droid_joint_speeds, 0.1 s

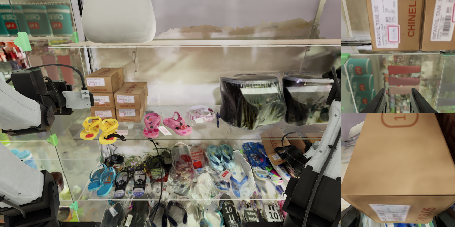R joints -45 145 45 73 -52 31, 384 -465 -143, 94 18 -28, -11 -63 -77, 69. L joints 19 61 21 40 19 90, 349 335 157, 100 0 0, 0 1 -100, 25. Camera -250 -3 336, 91 1 -41, 0 -100 -1

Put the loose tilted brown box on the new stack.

[0.00, 0.02, -0.03, 0.06, -0.03, 0.02, 0.31, 0.00, 0.00, 0.00, 0.00, 0.00, 0.00, 0.76]
